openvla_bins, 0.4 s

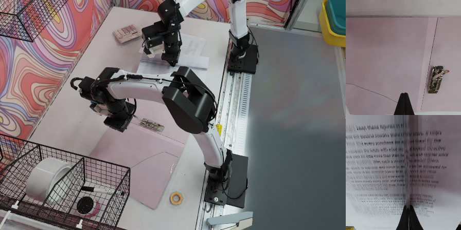R 0 -219 970, 6 49 87, 20 -86 47, 2. L -170 41 806, 2 51 86, 41 -79 46, 0. Camera 810, 0 -51 -86

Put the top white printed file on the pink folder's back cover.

132 141 125 128 136 141 0 128 128 128 128 128 128 0
